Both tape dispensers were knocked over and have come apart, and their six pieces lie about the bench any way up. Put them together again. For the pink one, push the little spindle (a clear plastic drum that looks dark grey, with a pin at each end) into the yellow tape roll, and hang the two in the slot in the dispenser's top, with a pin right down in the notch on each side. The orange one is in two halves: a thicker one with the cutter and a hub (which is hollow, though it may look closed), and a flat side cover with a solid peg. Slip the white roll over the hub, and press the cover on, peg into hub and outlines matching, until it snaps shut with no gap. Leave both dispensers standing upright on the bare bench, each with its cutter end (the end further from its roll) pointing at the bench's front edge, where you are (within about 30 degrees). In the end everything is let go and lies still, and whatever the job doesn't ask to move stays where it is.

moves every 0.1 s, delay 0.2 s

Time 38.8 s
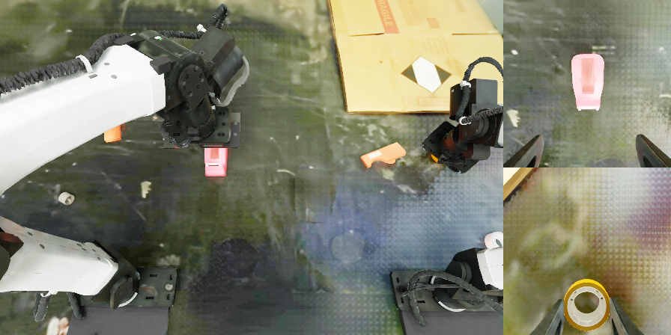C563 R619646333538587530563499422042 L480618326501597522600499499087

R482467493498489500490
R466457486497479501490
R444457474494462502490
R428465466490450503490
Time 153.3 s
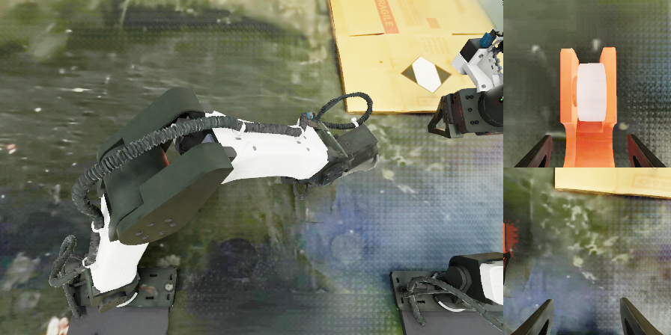C563 R590601322498595533600499508062 L529645325498588547600503499072

L499507498
L499506498
L499504498
L500502499
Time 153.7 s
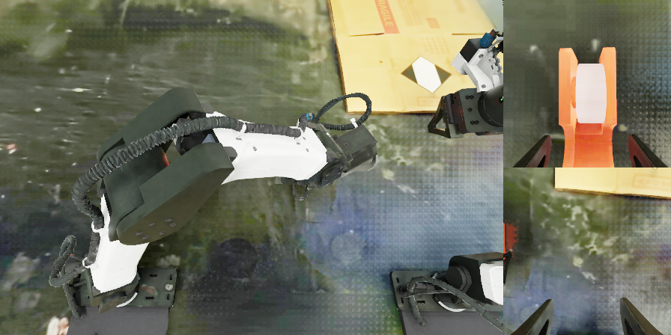C563 R590601322498595533600499508062 L529646325498588547600502499072

L500502499
hold
hold
hold
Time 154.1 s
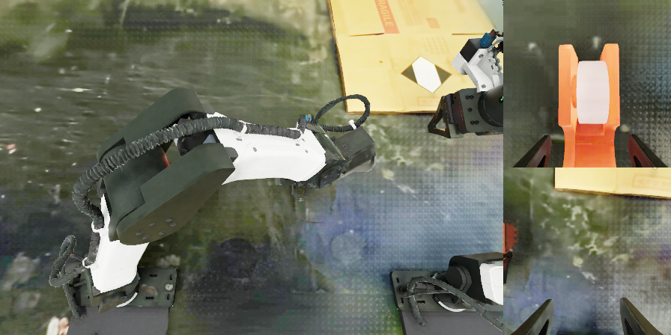C563 R590601322498595533600499508062 L529646325499588547600502499072

L500492495
L500484491
L499470484
L499455479
L501438480
L503422487502501498500
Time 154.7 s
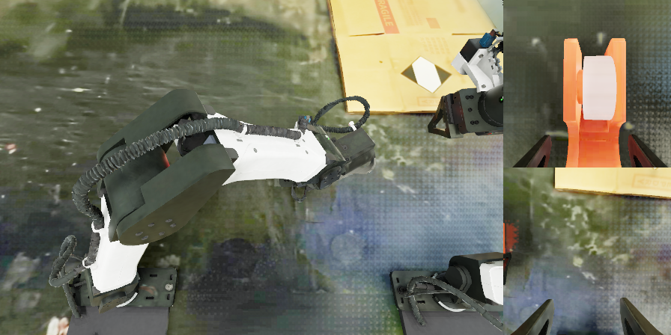C563 R590601322498595533600499508062 L528646323497589546600504500072

L502428495502500497500
L497441497
L493462495
L492474495
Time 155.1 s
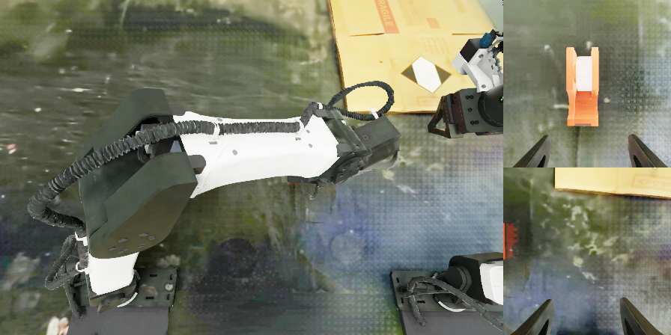C563 R590601322498595533600499508062 L531631320499589546600501499072

L494478496
L497477497
L499477498502501498500
L500477498502501498500
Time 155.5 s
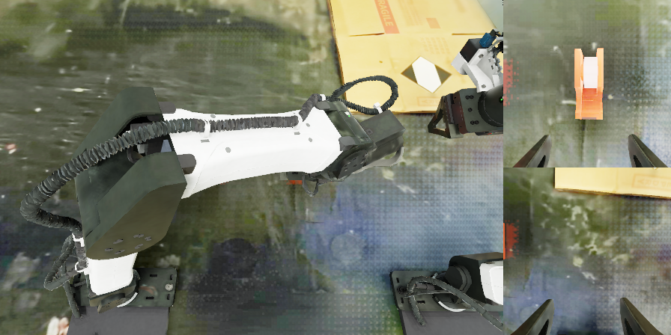C563 R590601322498595533600499508062 L529629319497589545600504500072

L501478499503501497500
L502483500503500497500
L501491500
hold
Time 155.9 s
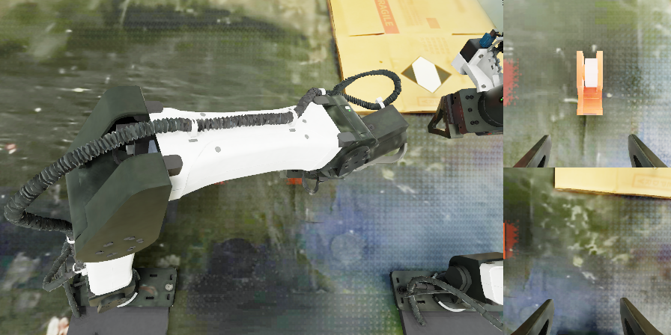C563 R590601322498595532600499508062 L529624319498589546600502499072

L499502502
L499502502
L499502502
L499502502
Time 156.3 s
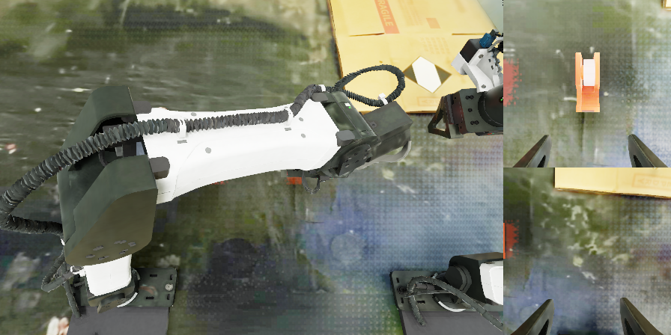C563 R590601322498595532600499508062 L530622318499589546600501499072

L500502501
L500503501
L500503500
L500503500
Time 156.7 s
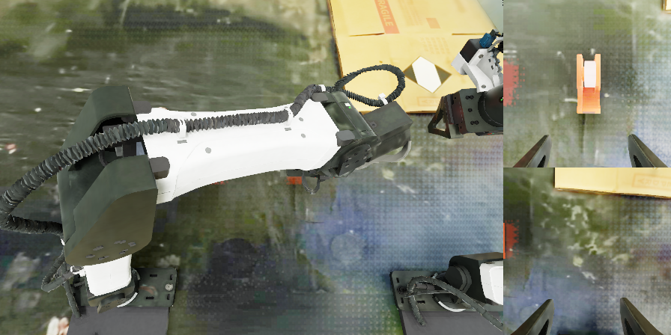C563 R590601322498595532600499508062 L529622319499588547600501500072

L500503500
L500503500
L500503500
L500503500
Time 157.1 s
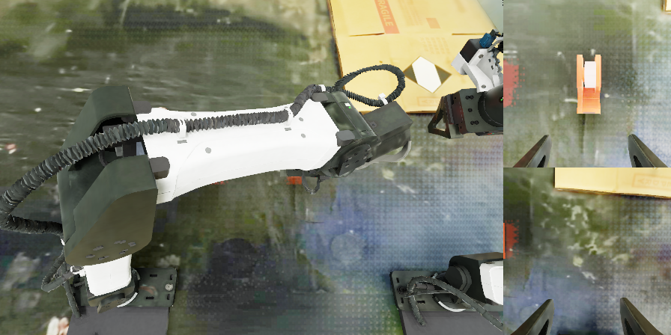C563 R590601322498595532600499508062 L529622319499588547600501500072

L500503500
L500503500
L500503500
L500503500
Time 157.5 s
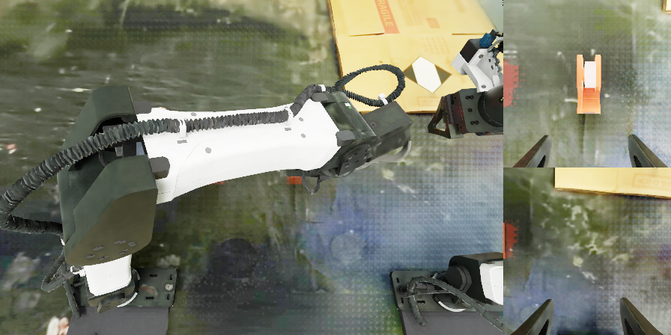C563 R590601322498595532600499508062 L529622319499588547600501500072

L499503499
L499503499
L499503499
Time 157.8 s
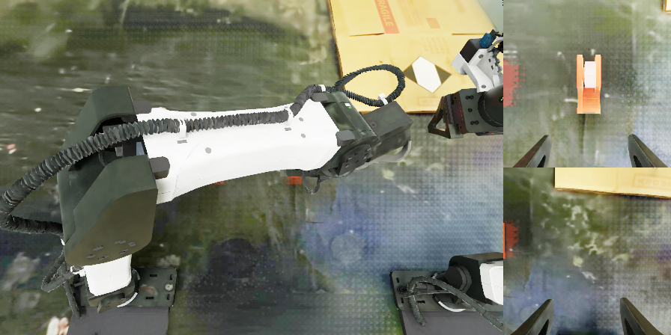C563 R590601322498595532600499508062 L529622319499588547600502500072

done
